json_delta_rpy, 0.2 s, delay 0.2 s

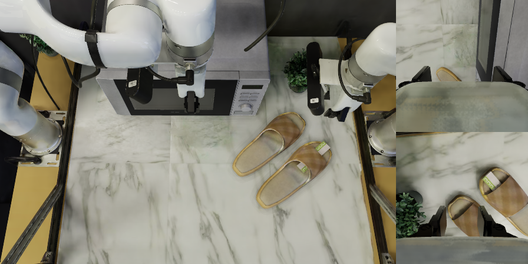R 33 -301 174, 0 1 -100, -100 8 0, 42. L -1 65 327, 1 0 -100, 100 0 1, 88. Camera -321 50 972, 33 0 -94, 0 -100 0

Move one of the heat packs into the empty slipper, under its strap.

{"right": {"position": {"x": -16.1, "y": -7.1, "z": -21.0}, "rotation": {"roll": 0.3, "pitch": 0.1, "yaw": 16.1}, "grip": 0.47}}
